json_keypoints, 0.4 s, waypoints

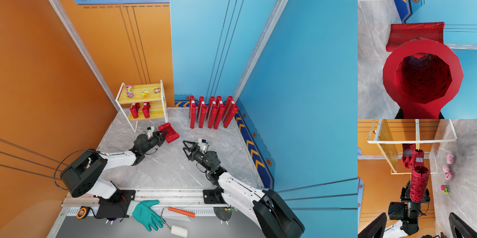R 244 -96 177, 67 75 -5, -5 -3 -100, 82. L 344 22 170, 68 -72 -12, 9 -7 99, 22. Camera -54 -62 794, 64 0 -77, 0 -100 0
{"right": {"points": [164.2, -185.8, 182.5, 246.3, -95.1, 227.5, 241.7, -97.7, 125.7]}, "left": {"points": [261.5, 108.0, 183.6, 345.5, 20.0, 190.8, 341.7, 23.0, 148.8]}}

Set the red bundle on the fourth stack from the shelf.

{"right": {"points": [166.5, -184.7, 188.1, 247.3, -94.9, 237.4, 246.1, -96.0, 135.0]}, "left": {"points": [259.4, 105.1, 198.1, 340.8, 16.7, 206.1, 340.5, 16.9, 186.1]}}
